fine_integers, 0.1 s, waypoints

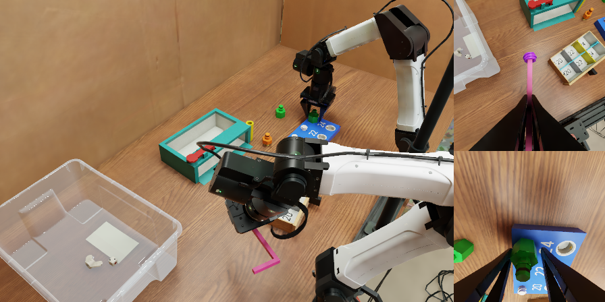R 336 -327 41, -2 0 -100, -100 -6 2, 44. L 208 277 203, 46 -25 -85, -45 -89 1, 8. Camera -44 666 779, 46 -60 -66, -79 -61 0
33648,-32695,4050,22850,-21437,-239,4416,20753,27682,20308,28203,-6700,7898,764

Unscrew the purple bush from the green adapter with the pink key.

33777,-32754,4131,27774,-14449,-215,4486,20728,27769,20258,28286,-6596,7887,0
